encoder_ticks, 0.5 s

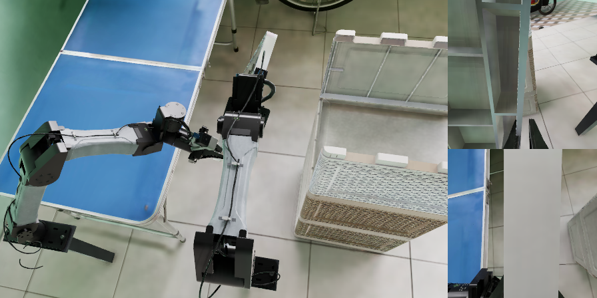R joints 2 78 75 -48 -7 15, 363 -278 233, 62 13 -77, -10 -96 -25, 27. L joints -51 132 91 14 43 29, 286 -225 112, -12 -94 -33, -97 19 -17, 11. Camera -91 -370 976, 41 15 -90, 17 -98 -9
2065,2938,2899,1503,1971,2217,27,1471,3545,3082,2205,2543,2381,11

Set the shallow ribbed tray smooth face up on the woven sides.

2063,2942,2907,1495,1969,2217,0,1471,3549,3085,2192,2547,2378,10
